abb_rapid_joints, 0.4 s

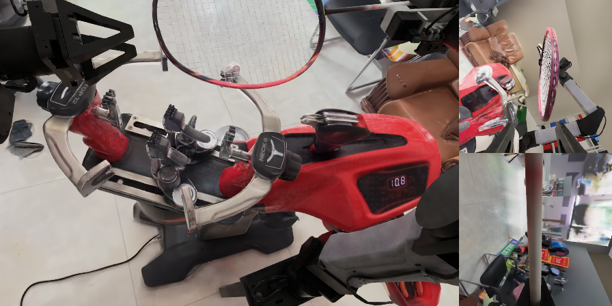R joints -57 87 74 -11 -57 -113, 349 -495 1243, 97 5 -22, 22 3 97, 7. L joints -13 102 61 54 78 -80, 360 -22 1209, -2 -100 3, -37 3 93, 46. Camera 47 -6 1479, 39 -30 -87, -34 -92 17
T_ROB_R: MoveAbsJ [-56.6,87.3,74.1,-11.3,-56.6,-112.7], vmax, fine, tool0;
T_ROB_R: g_MoveTo 6.7;
T_ROB_L: MoveAbsJ [-13.0,102.4,61.1,54.1,77.6,-80.1], vmax, fine, tool0;
T_ROB_L: g_MoveTo 45.8;

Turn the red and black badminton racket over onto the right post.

T_ROB_R: g_MoveTo 0.0;
T_ROB_L: MoveAbsJ [-13.9,101.7,61.7,56.9,77.1,-79.7], vmax, fine, tool0;
T_ROB_L: g_MoveTo 45.6;
